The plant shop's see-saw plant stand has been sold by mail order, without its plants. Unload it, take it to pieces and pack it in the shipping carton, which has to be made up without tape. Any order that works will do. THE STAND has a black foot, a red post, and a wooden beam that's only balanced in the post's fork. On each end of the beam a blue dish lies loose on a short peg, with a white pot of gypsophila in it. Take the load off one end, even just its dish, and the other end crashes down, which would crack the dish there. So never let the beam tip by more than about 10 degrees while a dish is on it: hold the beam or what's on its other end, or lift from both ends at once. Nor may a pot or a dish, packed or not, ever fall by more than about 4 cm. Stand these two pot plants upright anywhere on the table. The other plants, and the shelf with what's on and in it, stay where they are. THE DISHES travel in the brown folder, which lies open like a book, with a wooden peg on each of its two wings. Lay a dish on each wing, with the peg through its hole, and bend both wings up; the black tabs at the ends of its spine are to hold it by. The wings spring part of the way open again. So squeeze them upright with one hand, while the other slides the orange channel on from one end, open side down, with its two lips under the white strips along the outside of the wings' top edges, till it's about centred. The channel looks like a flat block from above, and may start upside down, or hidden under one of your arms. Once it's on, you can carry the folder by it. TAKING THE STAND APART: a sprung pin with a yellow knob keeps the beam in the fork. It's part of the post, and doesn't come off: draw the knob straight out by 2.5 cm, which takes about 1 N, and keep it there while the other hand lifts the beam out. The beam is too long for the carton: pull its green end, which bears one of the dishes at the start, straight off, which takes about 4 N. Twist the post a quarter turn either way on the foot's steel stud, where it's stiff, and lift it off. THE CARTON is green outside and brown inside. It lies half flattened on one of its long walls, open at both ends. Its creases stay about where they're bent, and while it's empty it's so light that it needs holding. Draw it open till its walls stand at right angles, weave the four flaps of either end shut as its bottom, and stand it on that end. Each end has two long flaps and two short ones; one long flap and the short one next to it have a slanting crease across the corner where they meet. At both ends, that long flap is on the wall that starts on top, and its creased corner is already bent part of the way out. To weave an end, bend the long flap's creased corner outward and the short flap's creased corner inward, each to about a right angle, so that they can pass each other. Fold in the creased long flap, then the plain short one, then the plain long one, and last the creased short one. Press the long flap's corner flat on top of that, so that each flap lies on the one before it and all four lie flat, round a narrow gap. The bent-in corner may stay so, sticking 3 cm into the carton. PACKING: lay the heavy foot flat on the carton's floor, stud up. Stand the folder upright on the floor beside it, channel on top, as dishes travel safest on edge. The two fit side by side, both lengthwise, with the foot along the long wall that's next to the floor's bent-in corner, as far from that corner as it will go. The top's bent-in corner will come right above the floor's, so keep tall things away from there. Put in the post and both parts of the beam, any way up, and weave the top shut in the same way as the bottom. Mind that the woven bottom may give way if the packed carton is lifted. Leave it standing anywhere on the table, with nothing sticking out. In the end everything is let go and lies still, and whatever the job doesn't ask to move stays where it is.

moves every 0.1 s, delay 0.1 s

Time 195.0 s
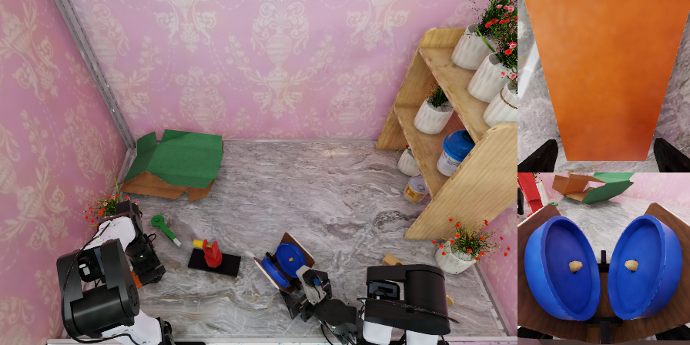C551 R524713328441530575579500562089 L421721338501600499442501581090

hold
hold
hold
R501499499501499500460 L500500500500500500462
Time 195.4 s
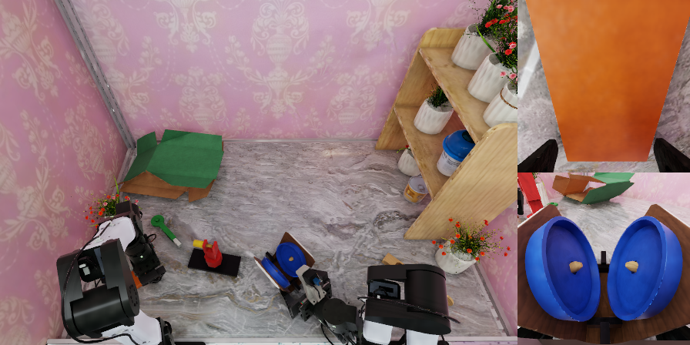C551 R524713328441530575578500562089 L421721338501600499442501581090

R501500499500499500460 L500500501500500500462
R501501499500499499468 L500500501500500500480
R501503498500499499488 L500500500500500500491
R501503498500499499493 L500500500500500500491
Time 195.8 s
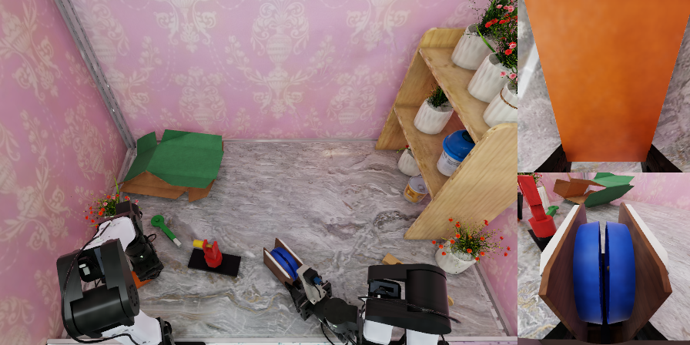C551 R524711328440529575578500562045 L421721338501600499442501581062

R501503498500499499495 L500500500500500500491
R501503498500499499495
R501503498500499499495
R501503498500499499505
R501503498
R501503498
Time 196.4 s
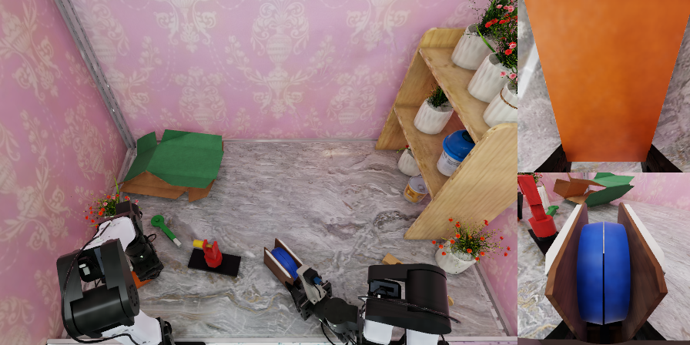C551 R524711328440529575578500562044 L421721338501600499442501581062

R500503498
R500503499
R500503499
R500503499
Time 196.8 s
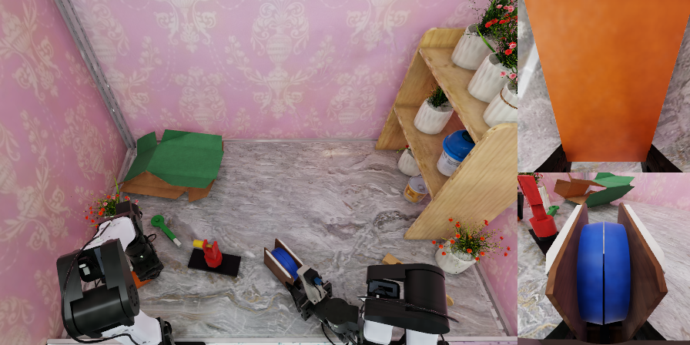C551 R524711328440529575578500563044 L421721338501600499442501581062

R500503499
R500503499
R500503499
R501503499
R500503499
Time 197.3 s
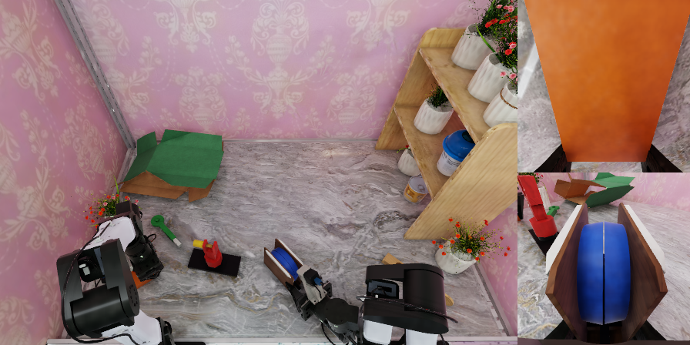C551 R524711328440528575578500563044 L421721338501600499442501581062

R500503499
R500503499
R500503499
R500503499
R500503499
R500503499
R500503499
R500503499
R501503499
R501503499
R501503499
R501503500
R501503500
R501503500 L502477501500503501490
R501503499 L504455502500505501490
R501503500 L509434505501511501490
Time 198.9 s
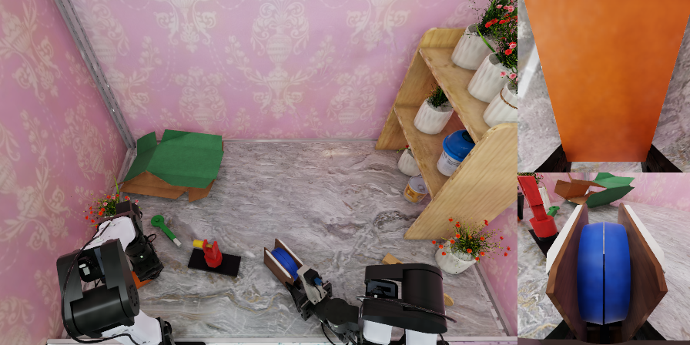C551 R524711328440528575578500563044 L421719338501600498442502582062

R501503500 L513423506503516501490
R501503500 L523427502501521501490
R501503499 L530433497498523500490
R501503499 L537442498497524500490
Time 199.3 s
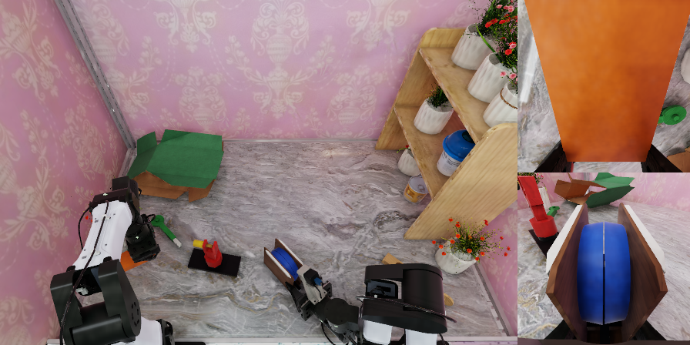C551 R524711328440528575578500563044 L426695345499600506460495591062

R501503500 L539446501498524501490
R501503500 L539458502498523501490
R501503500 L537468503498521501490
R501503499 L529480502497517501490
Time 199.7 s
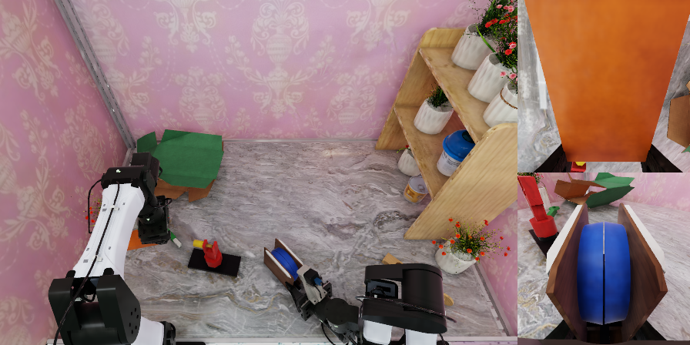C551 R524711328440528575578500563044 L439681348500600508482492598062

R501503499 L530485505498516501490
R501503500 L533486509499517501490
R501503500 L531487510500516501490
R501503500 L532490512501516501490
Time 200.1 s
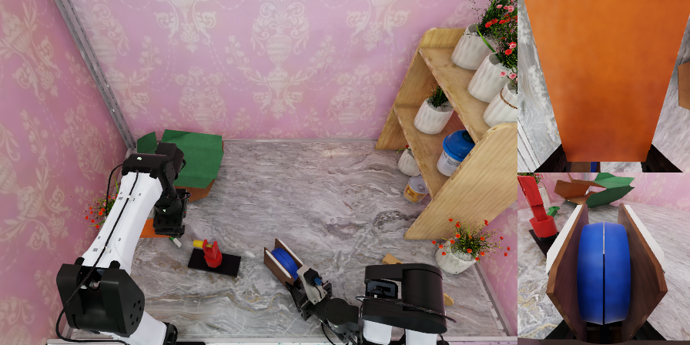C551 R524711328440528575578500563044 L452677352502600506504494600062

R501503499 L533494513501517501490
R501503500 L531495513501516501490
R501503500 L533498515501516501490
R501503500 L534501515501517501490
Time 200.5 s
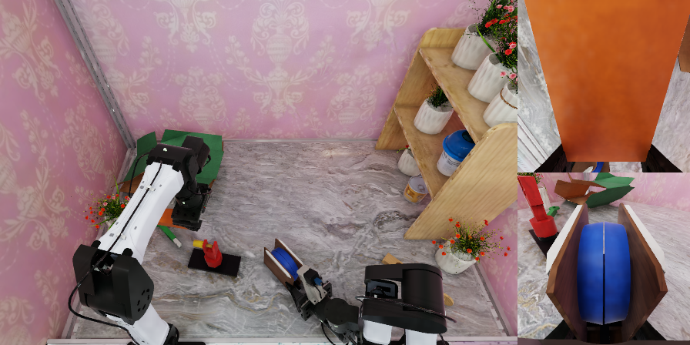C551 R524711328440528575578500563044 L461677355502600505519495598062

R501503499 L531501514501516501490
R501503500 L532504515501517501490
R501503500 L533506517502518501490
R501503500 L530505516502516501490
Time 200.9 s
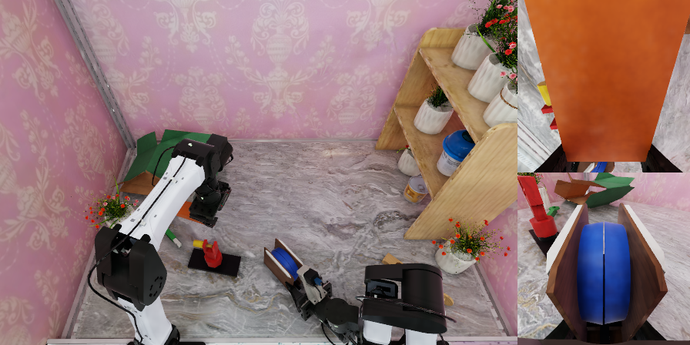C551 R524711328440528575578500563044 L472680359502600502536497593062

R501503499 L531509517502518501490
R501503500 L532511518502520501490
R501503500 L525508516502517501490
R501503500 L526512516502519501490
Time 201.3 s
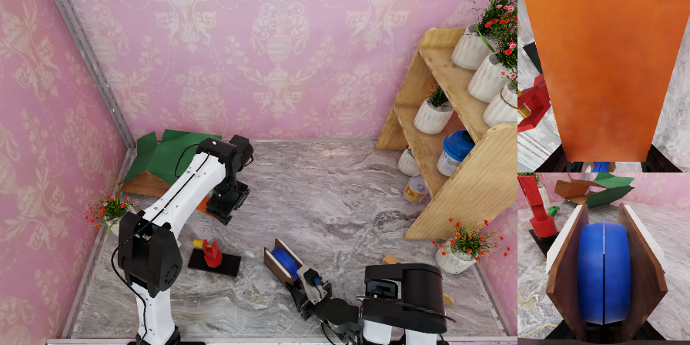C551 R524711328440528575578500563044 L484686363501600500554499584062

R501503499 L525513515501520501490
R501503499 L520509513502516501490
R501503500 L519511511502517501490
R501503500 L516510509502517501490
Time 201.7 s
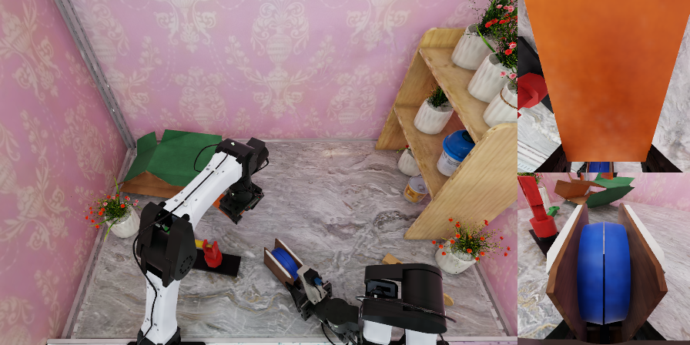C551 R524711328440528575578500563044 L490691365500600498566502575062

R501503500 L515508509502516500490
R501503500 L514505507502512500490
R501503500 L512502503502509500490
R501503499 L511498500503506500490
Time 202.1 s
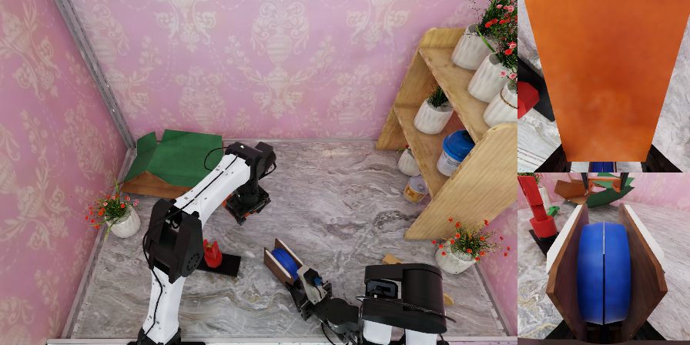C551 R524711328440528575578500563044 L494695365499600496576503564062

R501503499 L511497498503504500490
R501503500 L509497498503502500490
R501503500 L507498497
R501503500 L506498496
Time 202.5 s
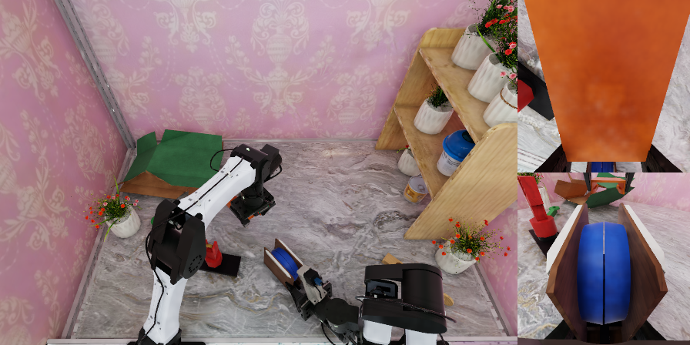C551 R524711328440528575578500563044 L497695364499600497579502561062

R501503500 L505497495
R501503500 L505495497503499500490
R501503499 L503494499503499500490
R501503499 L501492501504498499490
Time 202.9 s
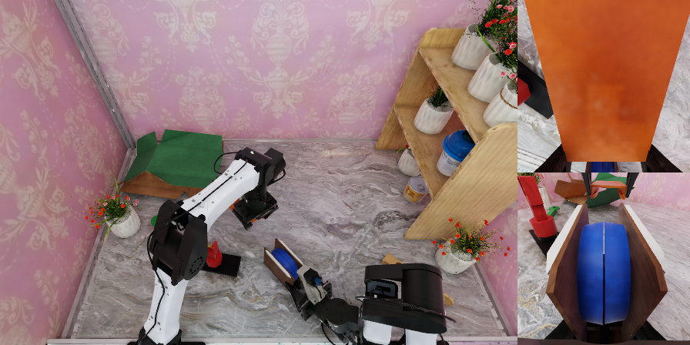C551 R524711328440528575578500563044 L498696362499600496580504560062

R501503500 L500492502503498499490
R501503500 L500492502503498499490
R501503500 L500491502504499499490
R501503499 L500491502504499499490
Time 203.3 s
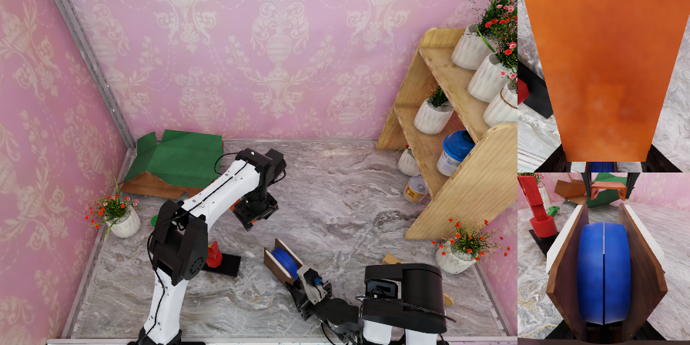C551 R524711328440528575578500563044 L498697362499600496579504561062

R501503500 L500491502504499499490
R501503500 L500490502503499499490
R501503500 L500490502504499499490
R501503499 L500490501503499499490
R501503499 L500490501503499499490
R501503500 L499490501503499500490
R501503500 L499490501503499500490
R501503500 L499490501503499500490
R501503500 L499490501503499500490
R501503500 L499490501503499499490
R501503500 L499490501503499500490
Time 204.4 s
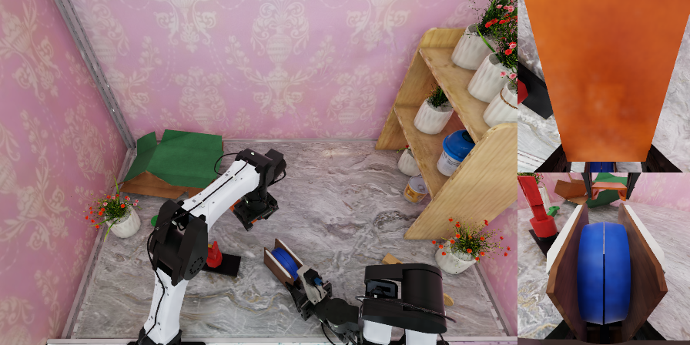C551 R524711328440528575578500563044 L498697362499600497579503561062

R501503499 L500492501
R501503499 L500495501
R501503499 L500496501
R501503500 L500496501
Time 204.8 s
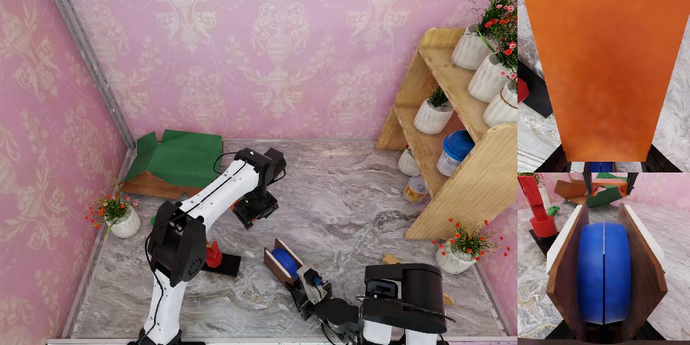C551 R524711328440528575578500563044 L498695362499600498579502562062

R501503500 L500496501
R501503500 L499496501
R501503500 L500496501
R501503500 L500497501
R501503500 L500497501
R501503500 L500497501
R501503500 L500497501
R501503499 L500497501
R501503499 L500497501
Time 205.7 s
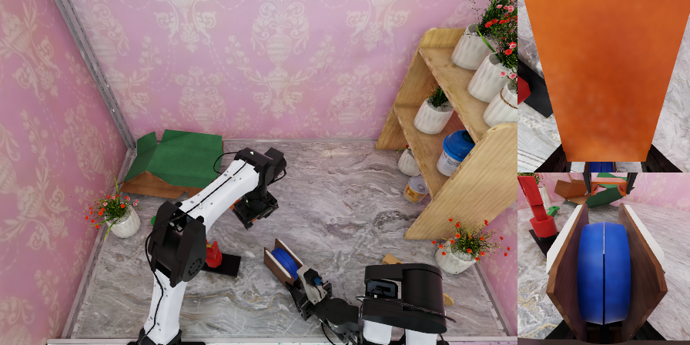C551 R524711328440528575578500563044 L498695362499600498579502562062

R501503499 L500498500
R501503500
R501503500 L507511504
R501503500 L513524508
R501503500 L514526508
R501503500 L517538510
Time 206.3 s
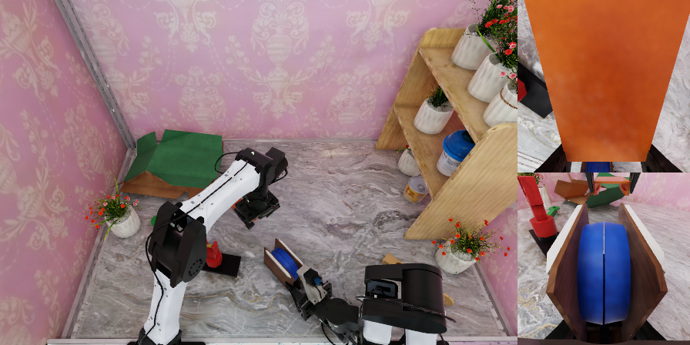C551 R524711328440528575578500563044 L501696363500600501579500561062

R501502500 L518549512
R501503500 L514545510
R501503500 L513546508
R501503499 L511544508
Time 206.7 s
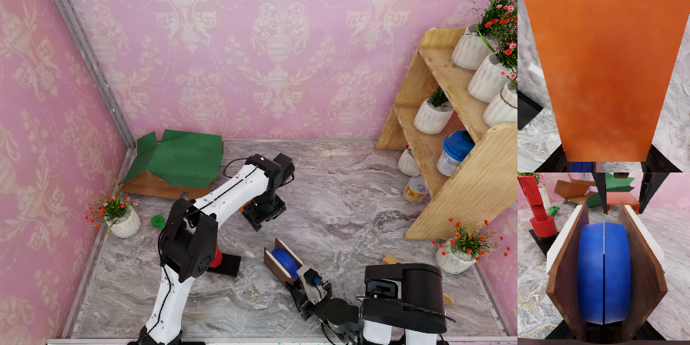C551 R524711328440528575578500563044 L505704366500600500579500561062

R501503499 L508544505
R501503499 L505545502
R501503500 L502543500497500502490
R501502500 L501540500
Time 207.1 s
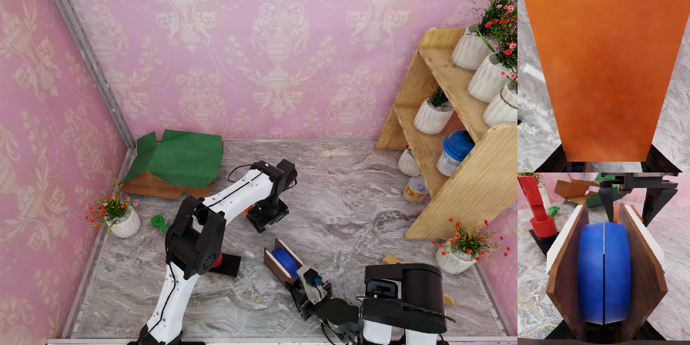C551 R524711328440528575578500563044 L507712367500600501579500562062

R501503500 L500535500
R501503499 L499531499
R501502499 L499526499
R501502500 L498523498
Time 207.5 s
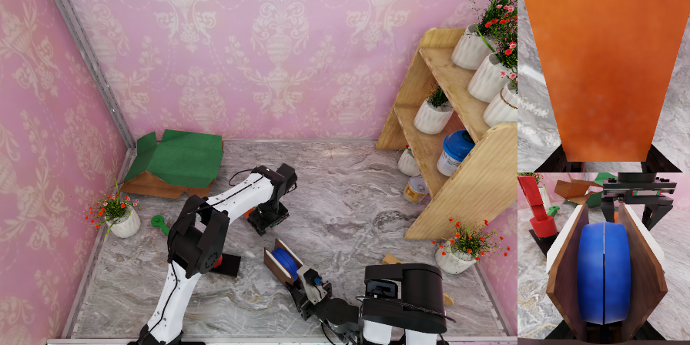C551 R524711328440528575578500563044 L508716368501600501579499562062

R501503500 L498522497497500502490
R501503500 L497523496497500502490
R501502500 L497522496496500502490
R501503500 L497521496496500502514
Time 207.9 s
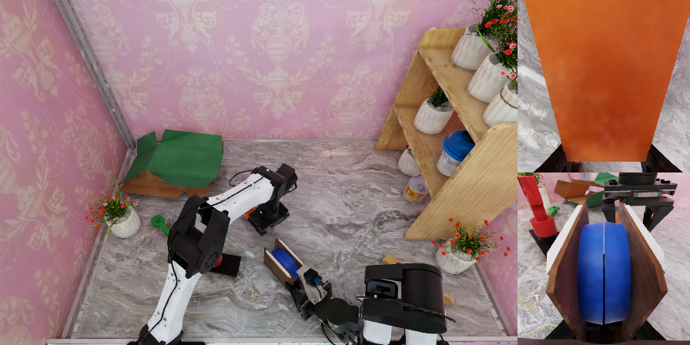C551 R524711328440528575578500563044 L508716368501600502579498562062

R501503500 L497520496497500502507
R501502499 L497520496497500502500
R501502500 L497520496496500502500
R501503499 L497519496496500502500
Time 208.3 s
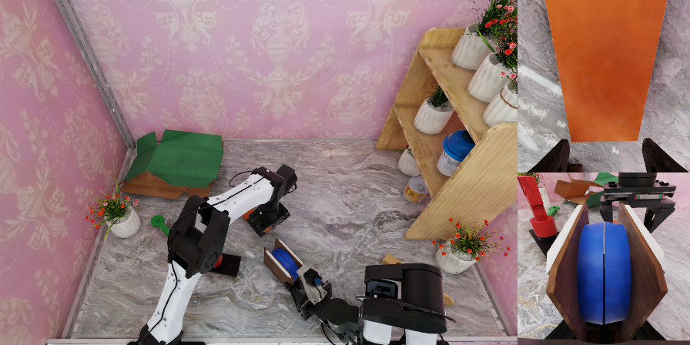C551 R524711328440528575578500563044 L508717368501600502579498562069

R501503500 L497519496496500502500
R501503499 L497519496496500502500
R501502500 L497519496496500502513
R501502500 L497518496497500502513
R501503500 L497513497497500502507
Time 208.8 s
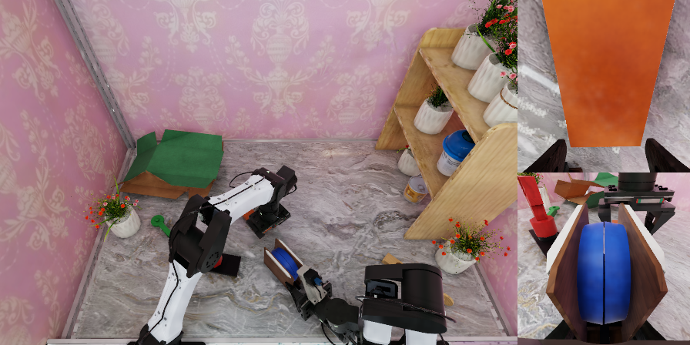C551 R524711328440528575578500563044 L508719368500600501579499562077

R501503500 L499506498
R501503500
R501503500
R501502499 L497499504500500500507
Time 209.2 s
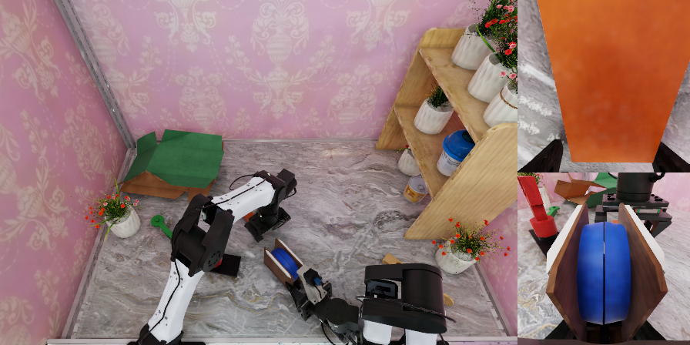C551 R524711328440528575578500563044 L507721367499600499579502562081

R501502499 L494498508500500500507
R501503500 L489496515
R501503500 L486494520
R501503500 L487494517
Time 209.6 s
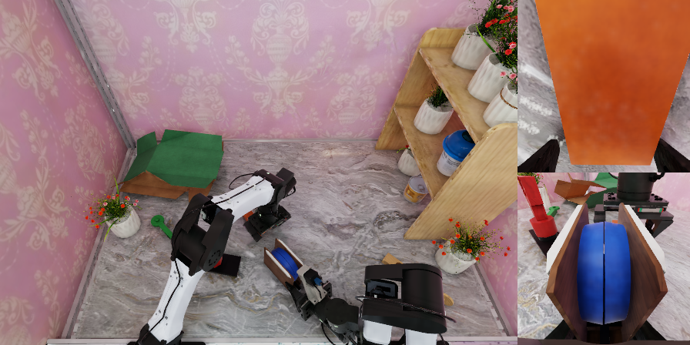C551 R524711328440528575578500563044 L506721369499600499578501562087

R501502500 L487496514
R501502500 L489499510
R501503500 L489500510
R501503499 L493500507
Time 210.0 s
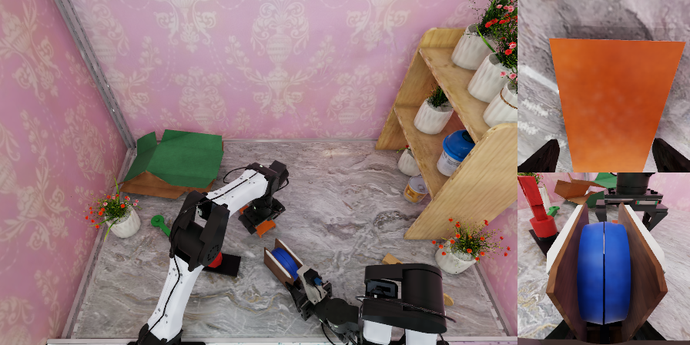C551 R524711328440528575578500563044 L502721374499600499578501562087

R501502500 L492499508
R501503500 L493499508
R501503500 L493499509
R501502499 L492500509
